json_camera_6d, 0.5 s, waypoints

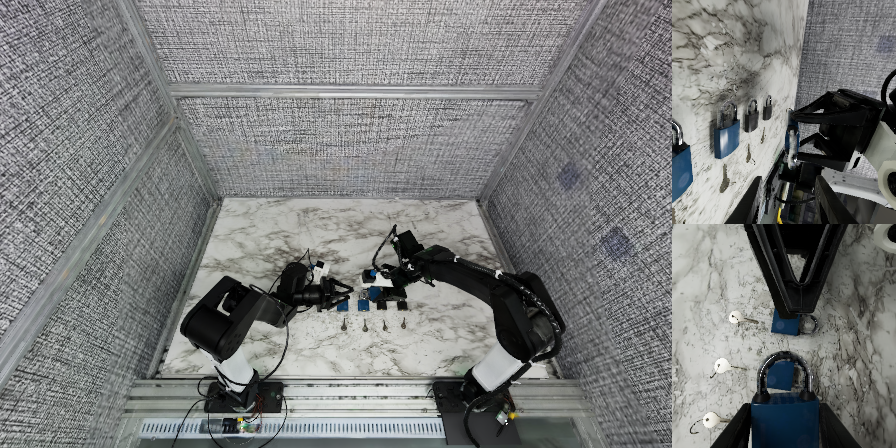R 119 211 863, -62 54 57, -15 -79 60, 46. L 34 212 853, 95 4 32, 26 -70 -67, 37. Camera 887, 1 -64 -77
{"right": {"position": [0.119, 0.211, 0.863], "rotation": [-0.770, -0.286, -0.570, -0.147, -0.790, 0.595], "gripper": 0.046}, "left": {"position": [0.034, 0.212, 0.853], "rotation": [-0.195, -0.714, 0.672, 0.259, -0.698, -0.667], "gripper": 0.037}}

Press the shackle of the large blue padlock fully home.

{"right": {"position": [0.119, 0.211, 0.864], "rotation": [-0.770, -0.287, -0.569, -0.147, -0.789, 0.597], "gripper": 0.000}, "left": {"position": [0.033, 0.210, 0.849], "rotation": [-0.183, -0.743, 0.644, 0.256, -0.669, -0.698], "gripper": 0.038}}
